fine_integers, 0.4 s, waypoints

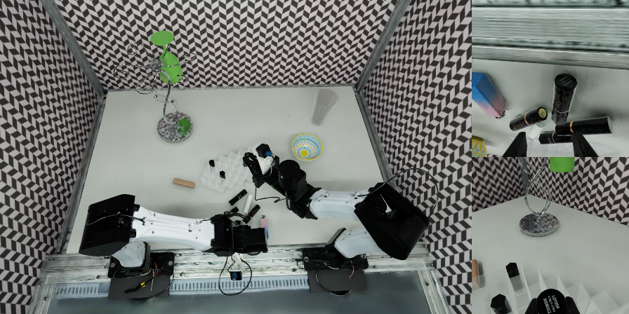R 292 -40 155, 73 65 -20, 67 -74 0, 19. L 72 -1 62, 37 -18 -91, 4 98 -18, 36. Camera -155 16 933, 50 -2 -86, -3 -100 0
29220,-4024,15474,-19899,-7645,-16335,1888,7223,-55,6200,46,27466,-2562,3649

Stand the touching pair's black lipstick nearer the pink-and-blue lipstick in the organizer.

29370,-4163,15676,-19861,-7568,-16424,704,7090,943,6015,155,27537,-1983,3728
